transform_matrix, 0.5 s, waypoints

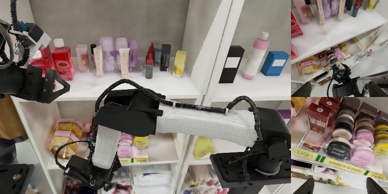R 253 79 -265, 82 -5 -56, 16 -93 32, 75. L 163 169 147, 67 -47 -57, -50 -86 11, 80. Camera -256 4 421, 79 -11 -60, -10 -99 5
right matrix: 0.543 0.160 0.824 0.253 0.357 -0.932 -0.054 0.079 0.760 0.324 -0.563 -0.265; gripper: 0.075
left matrix: 0.544 -0.502 0.672 0.163 -0.213 -0.858 -0.468 0.169 0.811 0.112 -0.574 0.147; gripper: 0.080

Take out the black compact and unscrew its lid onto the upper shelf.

right matrix: 0.517 0.139 0.845 0.266 0.381 -0.921 -0.082 0.071 0.767 0.364 -0.529 -0.276; gripper: 0.074
